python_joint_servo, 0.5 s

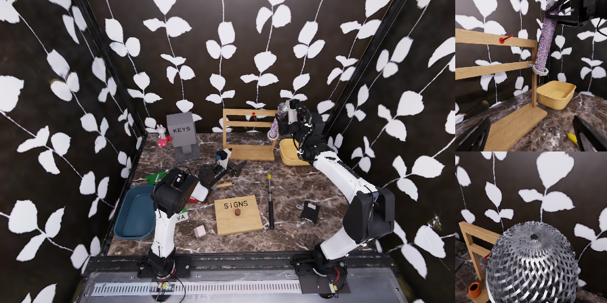R joints 12 92 78 9 -8 -5, 508 -173 356, 94 34 -9, 34 -94 8, 35. L joints -28 117 47 83 20 -3, 421 12 183, 66 -73 18, -74 -67 0, 94. Camera -131 74 873, 64 -2 -77, -1 -100 1
right.servo_j([0.211, 1.614, 1.361, 0.163, -0.140, -0.091])
right.gripper.move(0.035)
left.servo_j([-0.491, 2.047, 0.822, 1.440, 0.340, -0.053])
left.gripper.move(0.094)

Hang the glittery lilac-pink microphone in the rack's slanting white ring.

right.servo_j([0.221, 1.579, 1.039, 0.622, -0.137, -0.150])
right.gripper.move(0.024)
